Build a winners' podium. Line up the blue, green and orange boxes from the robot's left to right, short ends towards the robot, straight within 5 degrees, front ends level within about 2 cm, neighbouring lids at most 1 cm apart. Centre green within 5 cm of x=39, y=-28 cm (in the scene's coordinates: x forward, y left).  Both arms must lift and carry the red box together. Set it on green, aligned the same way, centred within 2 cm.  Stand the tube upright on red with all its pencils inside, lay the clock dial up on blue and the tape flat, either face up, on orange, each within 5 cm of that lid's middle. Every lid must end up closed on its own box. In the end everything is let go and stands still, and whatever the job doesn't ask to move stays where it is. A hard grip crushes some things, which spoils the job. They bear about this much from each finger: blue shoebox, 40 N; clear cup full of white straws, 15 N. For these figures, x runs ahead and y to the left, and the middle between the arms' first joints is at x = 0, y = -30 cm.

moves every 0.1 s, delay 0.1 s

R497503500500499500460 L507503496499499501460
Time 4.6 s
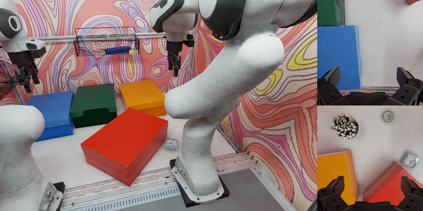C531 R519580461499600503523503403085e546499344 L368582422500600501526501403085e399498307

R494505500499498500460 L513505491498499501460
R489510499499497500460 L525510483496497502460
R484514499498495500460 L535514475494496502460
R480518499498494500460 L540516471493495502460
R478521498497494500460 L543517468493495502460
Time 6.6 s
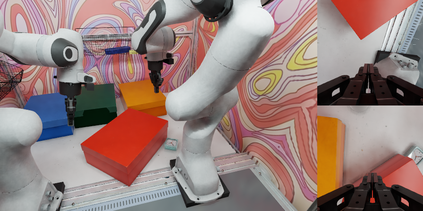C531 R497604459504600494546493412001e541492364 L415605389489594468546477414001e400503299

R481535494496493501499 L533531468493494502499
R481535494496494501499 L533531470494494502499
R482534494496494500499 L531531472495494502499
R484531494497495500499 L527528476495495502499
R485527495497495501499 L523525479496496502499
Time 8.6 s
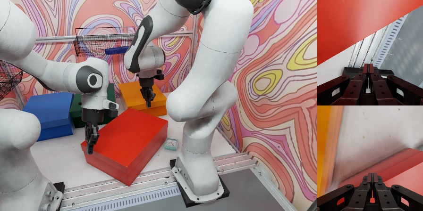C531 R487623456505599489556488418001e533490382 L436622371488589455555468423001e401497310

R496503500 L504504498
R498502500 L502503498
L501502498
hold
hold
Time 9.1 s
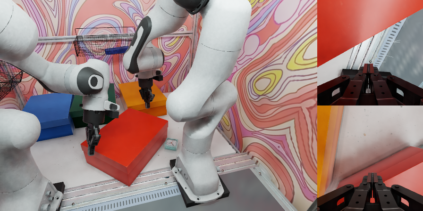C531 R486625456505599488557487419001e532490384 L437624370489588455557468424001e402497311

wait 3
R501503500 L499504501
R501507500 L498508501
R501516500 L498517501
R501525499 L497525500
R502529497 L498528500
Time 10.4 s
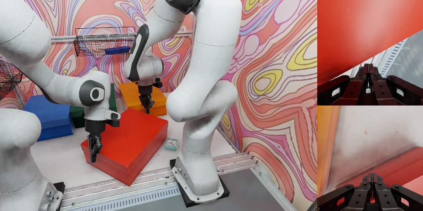C531 R485634455505599488558487419001e528491391 L437634371489589456557469424001e404494323

R494500484499500499499 L505495518502501499499
R495500482 L504494519503501499499e505501501
R494500479498501499499 L504493522504503498499
R491500475497501499499 L504492525504504497499
R490499473496502498499 L503491527504510495499
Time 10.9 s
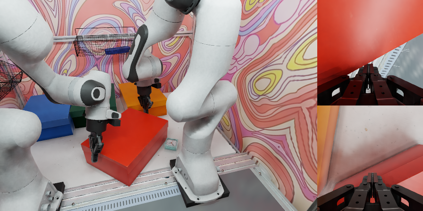C531 R483634454504599488558487420001e528491391 L437634372490589456557469424001e405493325

R488499472496503498499 L501491528503515493499
R487499471495504498499 L499491528502521491499
R486499470494505497499 L497491528501524489499
R485499470493506497499 L496492528500526488499
R484498469493506497499 L496492528499528488499
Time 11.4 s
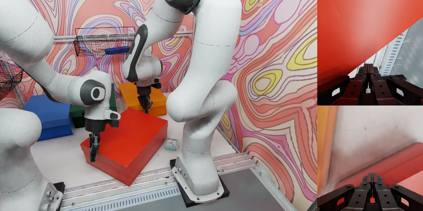C531 R483634454504599487556487418001e528491391 L435634371487588455540463416001e405493325

R483499469493506497499 L495493528499528488499
R483499468492506496499 L496494528499528488499
R483500468492506496499 L496495527499528488499
R482500468492506496499 L497496526498528488499
R482501468492505496499 L497497526498528488499
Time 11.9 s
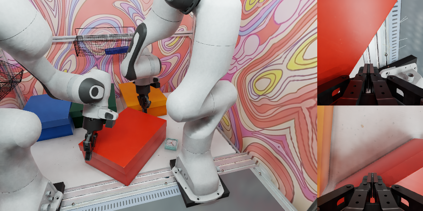C531 R482633453504599485551485415001e528492391 L431633372483587454507454411001e404493326

R482502467491505496499 L497498525498528488499
R481503467491506496499 L496498524498528488499
R481503466491506496499 L496498523498528488499
R481503466491506496499 L495499523498528488499
R481503466491506496499 L495499522498529488499
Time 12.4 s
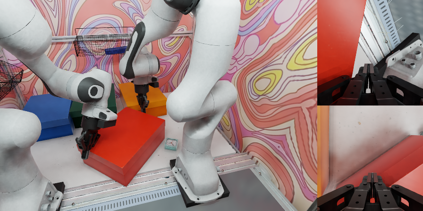C531 R480632453504598482546482413001e527492392 L428632373478586454473449418001e403492327

R483503465490506496499 L494500522498528488499
R484503464490505496499 L494500522498528488499
R487503463490505496499 L493501524498528488499
R489503461491506497499 L493501527499529488499
R492502459491506497499 L492502531499529488499
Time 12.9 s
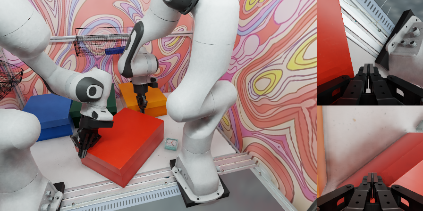C531 R479632451504598478541479411001e526492393 L425631374474585455442449436001e402492328

R496502456491506496499 L492502534499529488499
R500502453491506496499 L493503538500529488499
R503501451491506496499 L494504541500528488499
R506500450491506496499 L495505543500528487499
R500500500500500500499 L500500500500500500499
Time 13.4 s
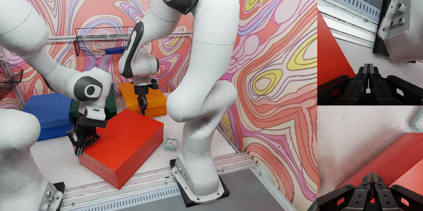C531 R480633448503597474535475410001e527492393 L421630376469585457421451462001e401492328

R500500500500500500499 L500500500500500500499
L501499498501497501499
L500498499
L500498499
L500498499
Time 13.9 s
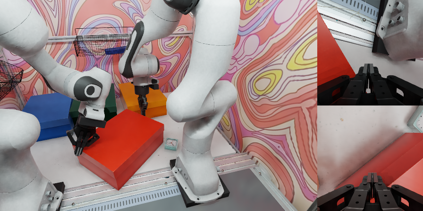C531 R480633447503597474535475410001e527492392 L420630376468584457421451463001e401492328

L500498498
R501501500 L499498498
R502501502 L498498497
R502501503 L498498496
R503499504 L496496495
R504497505 L494494496
R505484506 L493481496
R506472506 L492469496
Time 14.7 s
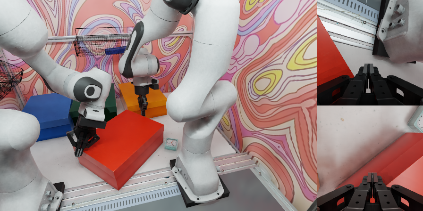C531 R480633448503597474535475410001e527492392 L421630375469584456421452463001e400492327

R507465505 L493462496502498502499
R508460504 L495459497503496502499
R510468501501498499499 L499466496506491504499
R511477499502497499499 L502474495508486507499
R512487498502497499499 L504482493509482509499
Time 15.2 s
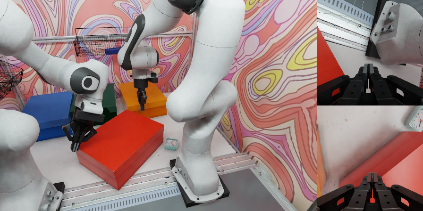C531 R479624450502597474535475410001e529491388 L421621373469585457425451456001e398495315

R512493497502497498499 L504487491510480510499
R513497496502496498499 L504490491510479511499
R513498495502496497499 L504492490510479512499
R513498495502496497499 L502493491510478512499
R512498495503496498499 L502494491510478512499
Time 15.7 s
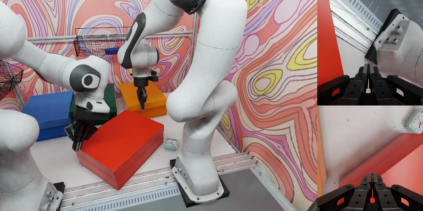C531 R479623450503597475537476410001e530491386 L424619371470587460445450433001e397498306

R511498496503496498499 L500494493510478512499
R510498496504495498499 L499495494510478512499
R510497497504495498499 L498496495509478511499e511517474
R509497497504495498499 L497497496509477511499e513517475
R509497497505495498499 L496497498509477511499
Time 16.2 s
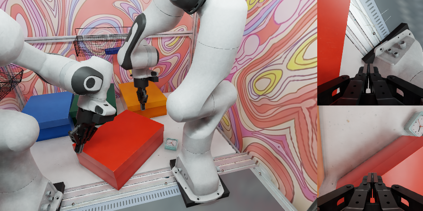C531 R480624449504597475540476412001e530491386 L427619368470588463472455415001e398501301

R510497498505496498499 L495498498510476512499
R510497498505496499499 L496499497509476512499
R510497498505495499499 L497500496509476511499
R510497498505495499499 L498501496509477511499
R508497497505496499499 L499502495509477511499
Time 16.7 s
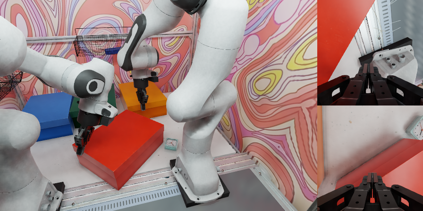C531 R480624449506597478544478413001e530491385 L429620367469588465504464407001e401505296

R507497498504496499499 L500502495509477511499
R506497498504496499499 L500503495508478510499
R506498499503497499499 L498501496506483508499
R505498499503497499499 L498501496505484508499e515517483
R505498499503497499499 L498501496505484508499e515517484
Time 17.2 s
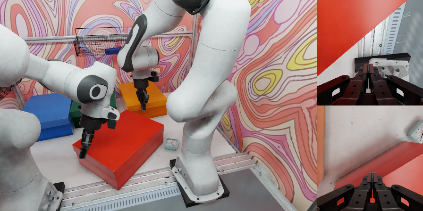C531 R481624449507598480547480414001e531490383 L431622365469589467531476408001e404508293

R505498499503497499499 L499501497505485508499
R505498499503497499499 L499500498505487507499
R503498499503498500499 L499499498504488506499
R502499499 L499497498502492505499
L498496499500495503499
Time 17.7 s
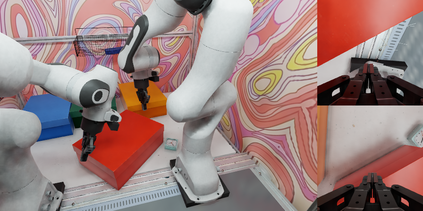C531 R482623449508598484550482415001e532490382 L432624364468589468547485413001e406511290

L497496499499497502499
L497495500499498502499
L497495500
L497495499
L498496500
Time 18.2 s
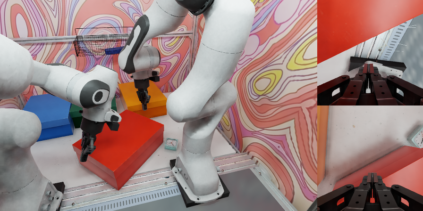C531 R482623449508599485550483415001e533490380 L432624364468589467550486414001e407512289

L500497501
L501498501
hold
hold
hold
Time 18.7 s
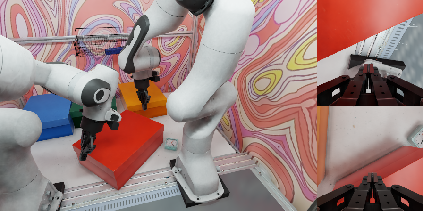C531 R482623449508599485550483415001e532490380 L431623364467588467551487415001e408513288

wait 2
R500505501 L499504500
R500509501 L500508500
R501518501 L500517500
R502525501 L501526501
R502529500 L502531503
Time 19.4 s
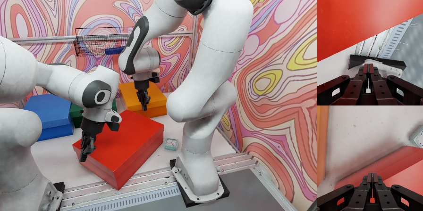C531 R482625449507599485550484415001e531490382 L431625364466588467550487415001e409513288

R502530500 L502533503
R500523497 L503525504
R497515495 L505518505e515488523
R495507492499501499499 L507510508500499497499e511492516
R494502490499501499499 L509505511501500497499
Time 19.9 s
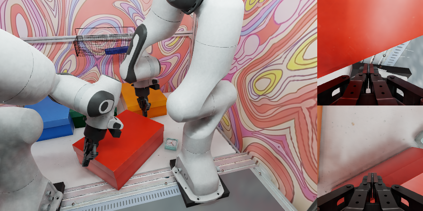C531 R482634448508598484551483416001e528491389 L431633365466588467551488415001e415511293

R494499487498501499499 L510502513503501496499
R494499485498502499499 L510500514504501496499
R494498483497503499499 L508500514504501496499
R493498479496504499499 L507499517505501496499
R491497475493507498499 L500498519502503494499e503497505
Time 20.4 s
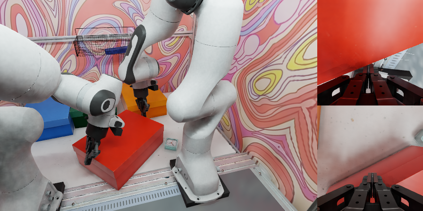C531 R481634447508598484552482417001e527491389 L433633367467589467551488415001e417511295

R490496471490511497499 L493497522499504492499e505494512
R490494465487515496499 L484497525495505490499
R491494461485517495499 L476497528493505489499
R495494454485516495499 L473499534493504490499
R499495451487514496499 L474501538494504491499
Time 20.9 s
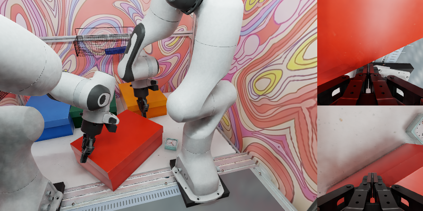C531 R482634443509597477542475412001e528491389 L427631369471587460546476414001e420510298

R502495449489512497499 L478503542495503492499
R504494448491511498499 L483504543497503492499
R502492454493509499499 L494504538500502492499e504480550
R500500500500500500499 L500500500500500500499
R500500500500500500499 L500500500500500500499
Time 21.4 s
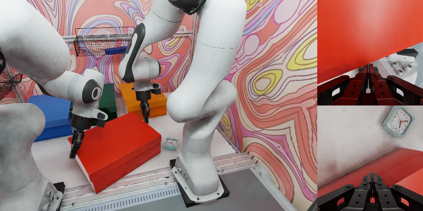C531 R485634433509594468532467411001e529491387 L416631373474583451544465417001e425506308

R498500502 L503500496
L502500496
L502500497
L502500497e499501496
L501500497e499501496
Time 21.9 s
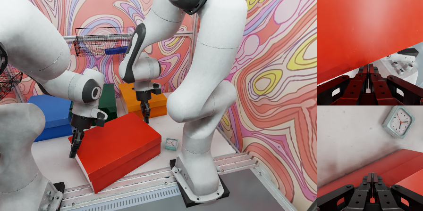C531 R485634434509594469532467411001e529491386 L416631374474583451543465417001e425506309

R499500501 L501500497
L501500498
R501500502 L499500497
R502500503 L498500496
R503497504 L496498496
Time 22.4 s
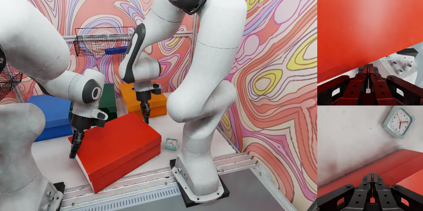C531 R485635434509594468532467411001e529491386 L416631373473583451544465417001e425506309

R504494505 L494495496
R505481505 L493483497e499515473
R506468505 L493471498e496520464
R507461498500496499540 L493467503502503497540
R507459491502492498540 L492467510504507495540
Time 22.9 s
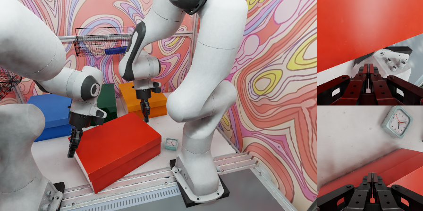C531 R485632434510594467532466412003e530491385 L417626371475582449546464419003e424508304

R507466477504486497540 L493475518505512492540
R505475465505480495540 L493482524505515489540
R505483456506476494537 L494489528505517487536
R507488451506475493528 L495493530505518486527
R509490451506474493519 L495496533506518485518
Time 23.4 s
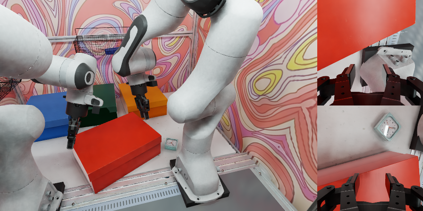C531 R484622426520594473548466419045e535490373 L417619377481588457530464412046e422512296

R511490453507474494510 L495497533506519485509
R511489456507474494500 L495498534506519484500
R511489457507474494500 L495499533506519484500
R511489458507474494500 L496501532505518484500e496483522
R511490459507474494500 L496502532505518484500e495481526
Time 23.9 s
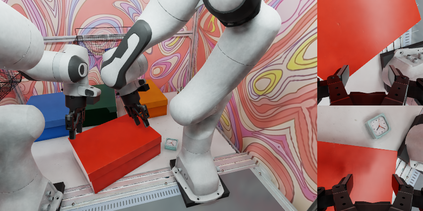C531 R483620408534593487569466437059e542492362 L418616388491594468504469405060e420509298

R510491460507474494500 L497503532504518484500
R510491461507474494500 L498502533504517483500
R509492463507474495500 L501503534504517482500
R508493465506475495500 L503503536505517482500
R506495469506475496500 L505505536505517483500
